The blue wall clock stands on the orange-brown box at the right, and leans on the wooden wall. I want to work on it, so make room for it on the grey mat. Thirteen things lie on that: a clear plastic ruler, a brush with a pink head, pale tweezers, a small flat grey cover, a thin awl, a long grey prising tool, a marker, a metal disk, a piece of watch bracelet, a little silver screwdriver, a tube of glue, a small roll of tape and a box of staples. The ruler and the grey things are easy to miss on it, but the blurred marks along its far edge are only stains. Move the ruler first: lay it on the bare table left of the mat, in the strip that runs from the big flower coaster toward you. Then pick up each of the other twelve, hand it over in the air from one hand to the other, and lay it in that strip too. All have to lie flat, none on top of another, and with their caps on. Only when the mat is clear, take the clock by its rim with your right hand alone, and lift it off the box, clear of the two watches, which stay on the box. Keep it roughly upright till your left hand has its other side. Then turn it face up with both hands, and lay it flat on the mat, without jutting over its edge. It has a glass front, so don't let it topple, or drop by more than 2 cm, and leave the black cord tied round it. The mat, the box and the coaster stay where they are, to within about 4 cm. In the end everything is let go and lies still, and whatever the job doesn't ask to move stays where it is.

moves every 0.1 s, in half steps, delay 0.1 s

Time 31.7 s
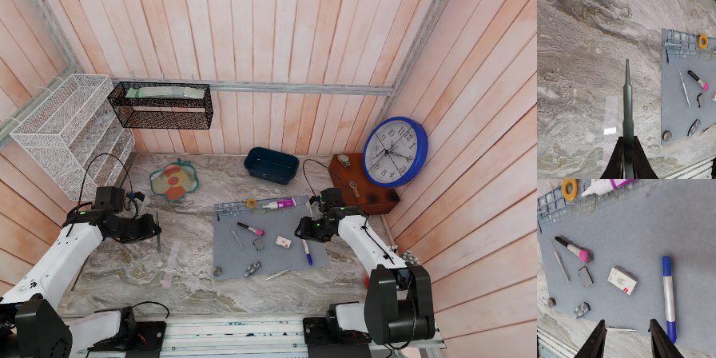C551 R537696340469594516595530506040 L414688337526592529595470511008

R551562473461470424500 L413620417433530568500
R538526482475480449500 L436606432452522544500
R527504487485490471500 L458598442468514526500
R519492485492496483500 L478574454482510513500
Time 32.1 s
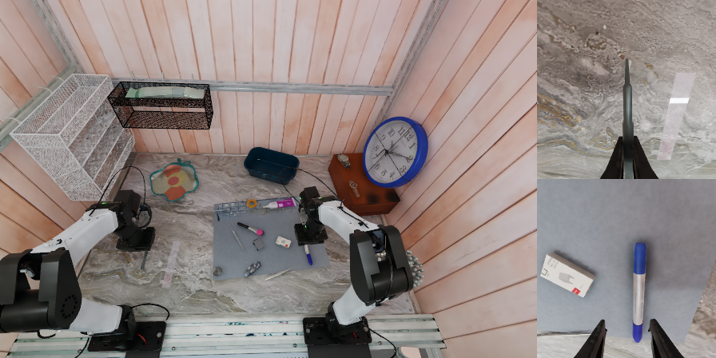C551 R542705339496600501599504516040 L404705329502600503600498504008

R511492484493498490500 L488552470490506505500
R506492487493500494500 L493536479493504504500
R504492487493500496500 L498532477491502502500
R501492490494500498500 L498526470487500501500
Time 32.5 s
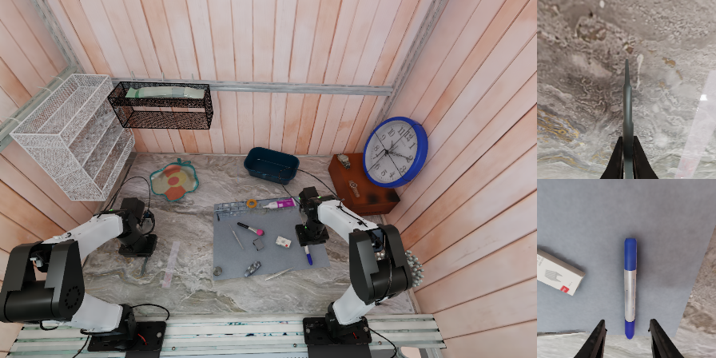C551 R544704338500600499599501517041 L403711330500600504600500501008

R500496492 L500520465487500501500
R500498494 L500514465485500500500
L500514463485500500500
L501514461485500500500
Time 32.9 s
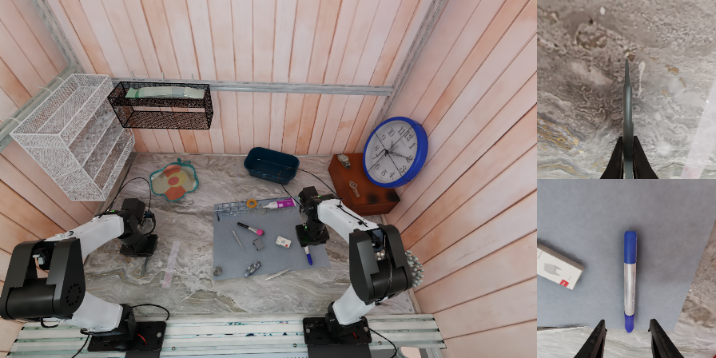C551 R544704337500600498599500517041 L402711330500600505600500501008

L501514461485500500500
L502510465485500500500
L501506475490500499500
L501502484492500500500
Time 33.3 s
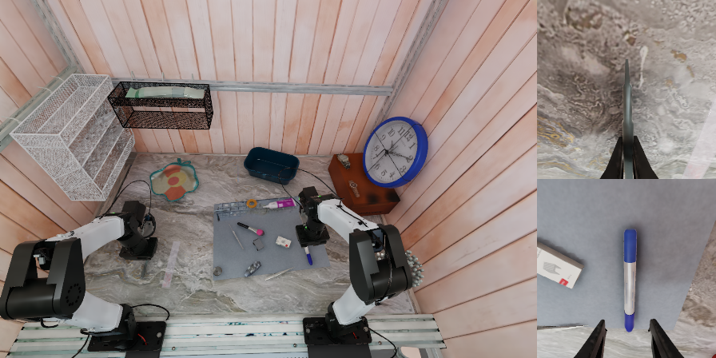C551 R544704337500600497599500517041 L403712327500600501600500501008

L499502487
L500502492
hold
hold
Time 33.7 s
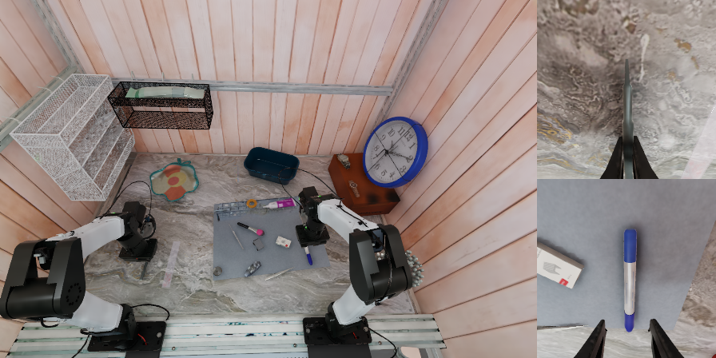C551 R544704337500600497599500517041 L403713326500600499600500501008

hold
hold
R501514504 L499498502500500500511
R504526507 L499498502500500500511
R504540507 L499496502500500500508
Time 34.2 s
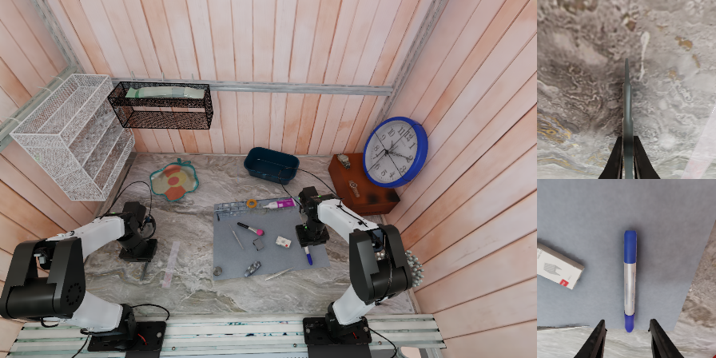C551 R543704338500600500599500517041 L403713326500600498600500501018

R506554500 L499496502
R505552495 L499488504
R505544497 L499480504
R504534499 L500460506
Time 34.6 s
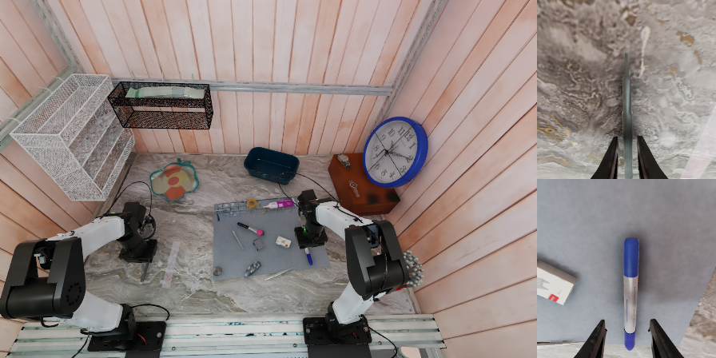C551 R543710338500600498599500517041 L403713324500600497600500501018

R504530499 L499444512
R505526495 L499438516508500500500
R506522493 L498440514508500500500
R507520491 L500450508
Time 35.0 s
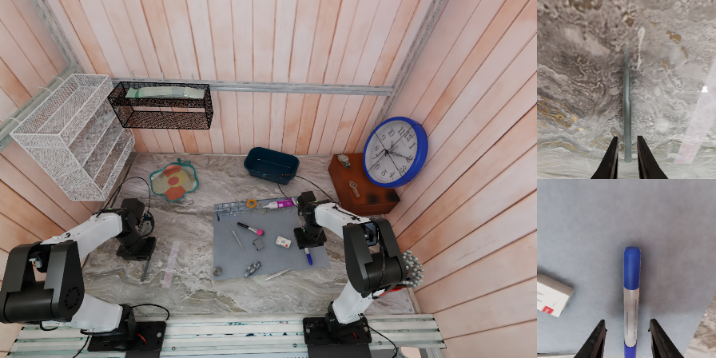C551 R543712339499600500599501517041 L403707325500600497600500501018

R507520490 L498456506
R508520488494500498500 L500458508
R508520488494500498500 L499460510508500500500
R507518490494500498500 L499460512508500500500
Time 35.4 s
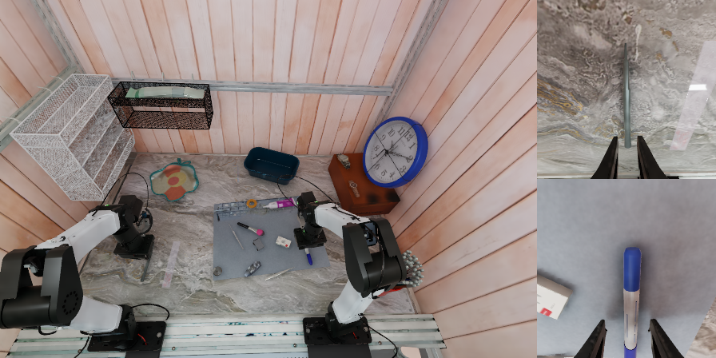C551 R543712339499600500599501517041 L403703324500600495600500501018

R505518489494500498500 L499460512508500500500
R505518489494500498500 L499462512508500500500
R505516489 L499468512508500500500
R504508493 L499474512508500500500
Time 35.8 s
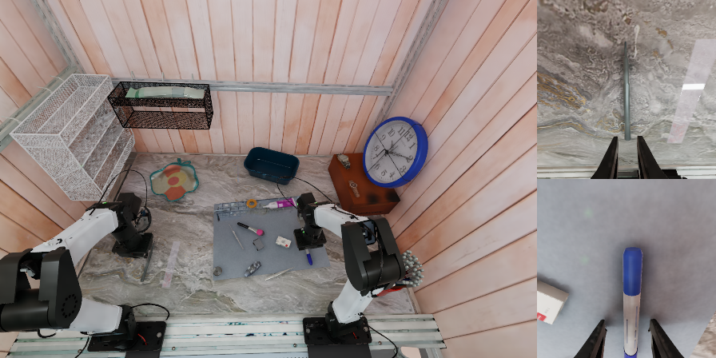C551 R543714338500600499599500517041 L403700324500600495600500500018

R504506495 L498478514508500500500
R504506495 L498478516510500501500
R504506495 L498478516510500501500
R504506495 L498482514510498501500
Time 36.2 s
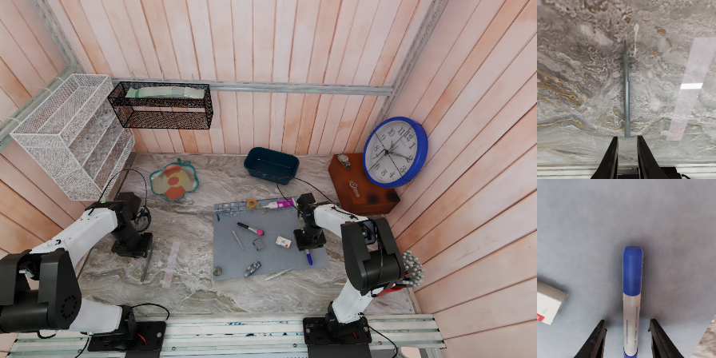C551 R543714338500600499599500517041 L403699325500600496600500500018

R504506493 L499490510
R504506493 L499496504
R504506493
R504506493
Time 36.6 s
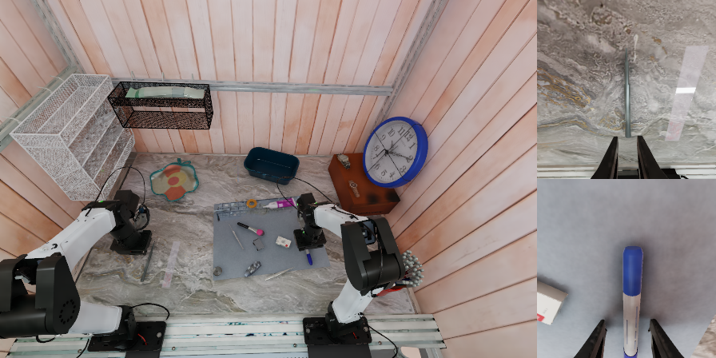C551 R543714338500600499599500517041 L403698326500600499600500500018

R504506493
R504506493
R504506493
R504506493496500499467 L501500502500500500528
R504506493496500499467 L500502500500500500528
R504506495496500499483 L500502500500500500515
R504506495
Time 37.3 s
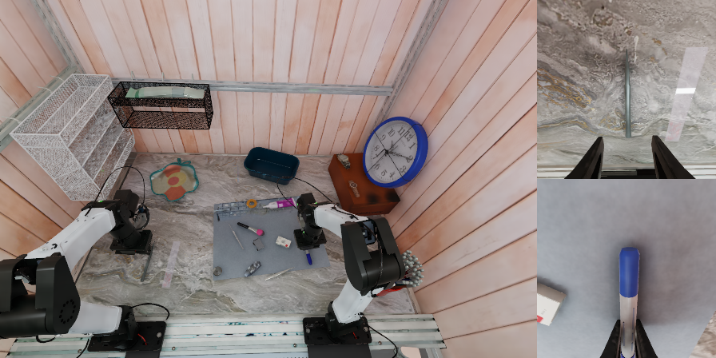C551 R544714338500600499598500517012 L403698326500600499600500500046

R504506495
R504506495
R497466495498500499504 L506486502510492488500
R493426496498500499490 L511472505523486477500
R471390500509508513490 L532446518539478457500
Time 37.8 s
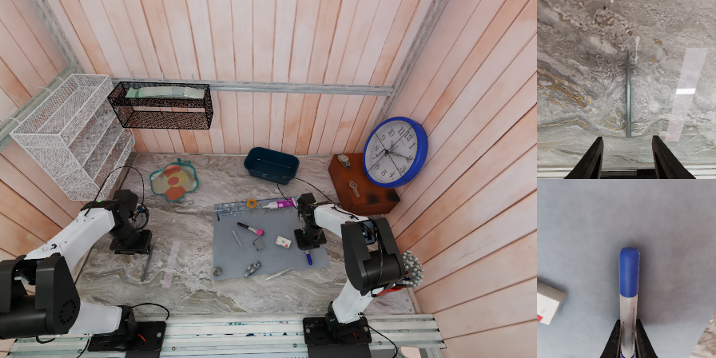C551 R544713337501600496598500517012 L402696326502600503600497504046

R449364512525518528504 L559432527550474441500
R420362512537526554500 L590430542551478423500
R397372510539530574500 L609432554550484412500
R378390513537528590490 L624434562546494405500
